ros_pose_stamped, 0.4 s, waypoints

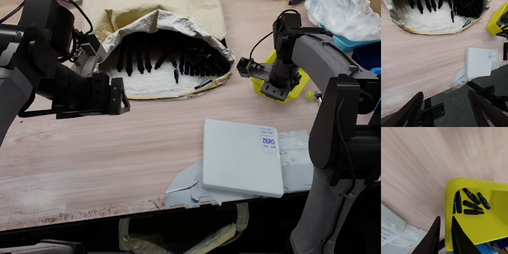R 449 -245 57, 20 -11 -97, 86 -45 23, 20. L 289 160 220, 25 -29 -92, -8 -96 28, 82. Camera -8 0 698, 47 -2 -88, 0 -100 2
right_pose: {position: {x: 0.4492, y: -0.2448, z: 0.0568}, orientation: {x: 0.850, y: 0.515, z: 0.056, w: 0.099}}
right_gripper: {position: 0.0202}
left_pose: {position: {x: 0.2894, y: 0.1599, z: 0.2202}, orientation: {x: 0.980, y: -0.020, z: 0.131, w: 0.145}}
left_gripper: {position: 0.0823}

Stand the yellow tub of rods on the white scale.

right_pose: {position: {x: 0.4532, y: -0.2480, z: 0.0524}, orientation: {x: 0.849, y: 0.516, z: 0.058, w: 0.101}}
right_gripper: {position: 0.0000}
left_pose: {position: {x: 0.2895, y: 0.1598, z: 0.2198}, orientation: {x: 0.981, y: -0.018, z: 0.130, w: 0.146}}
